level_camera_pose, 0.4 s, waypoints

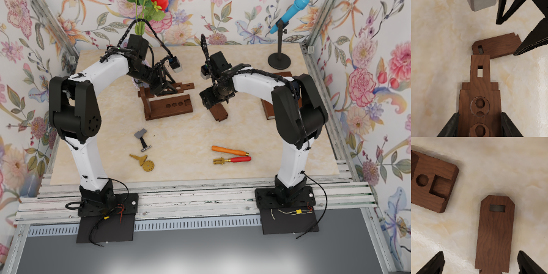R 18 743 568, -26 90 34, 85 4 53, 75. L -133 695 593, 67 73 15, 20 2 -98, 46. Camera 829, -1 88 47, 100 1 0
R505686392474590534585504553075 L467674398567573515520502402046

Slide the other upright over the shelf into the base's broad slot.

R508690392485596524588502548076 L467673398567573514519501402036
